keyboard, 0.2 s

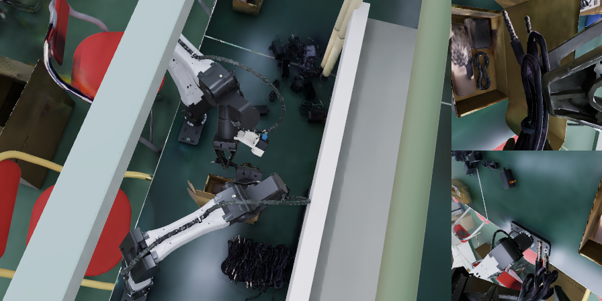R 54 1151 371, 1 71 71, -21 69 -69, 44. L 1 1162 401, -4 73 -68, -17 -68 -71, 20. Camera 1392, 0 94 35, 100 0 0

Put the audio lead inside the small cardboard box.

R> z3 L> f1 s1 x20
